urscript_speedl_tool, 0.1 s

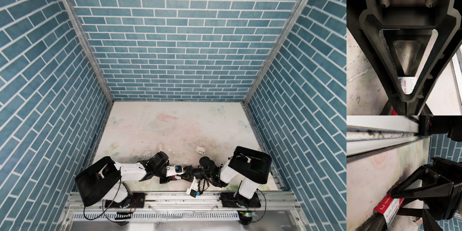R 49 849 252, -92 40 1, -40 -92 2, 45. L 21 868 253, 69 72 0, 1 -1 -100, 31. Camera 884, 1 77 63, 100 -1 0

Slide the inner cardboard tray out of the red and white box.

speedl(in_tool([0.002, 0.011, -0.034, 0.05, -0.07, 0.83]), a=5) # right
rq_move(133) # right
speedl(in_tool([0.000, 0.000, 0.000, 0.00, 0.00, 0.00]), a=5) # left
rq_move(173) # left
